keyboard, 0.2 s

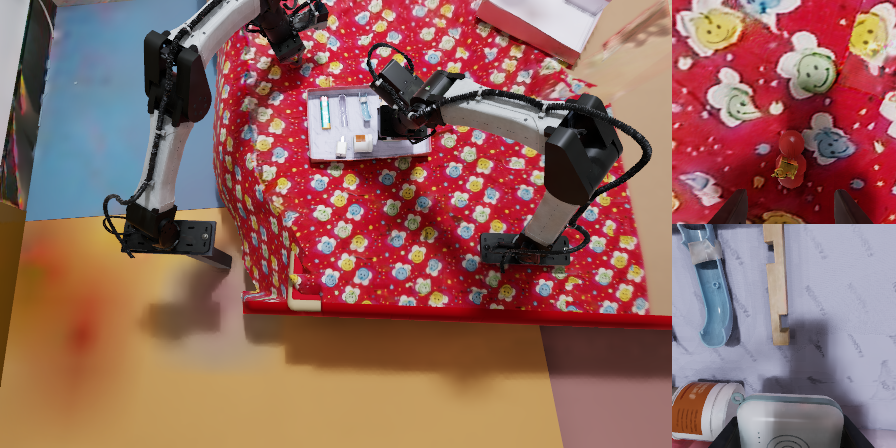R 123 844 411, -15 96 23, 99 15 4, 53. L -111 853 621, 21 97 9, 43 -1 -90, 48. Camera 917, -1 98 22, 100 1 0

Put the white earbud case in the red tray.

R> f10 s3 k1 l1 x41 L> f11 s1 k1 j1
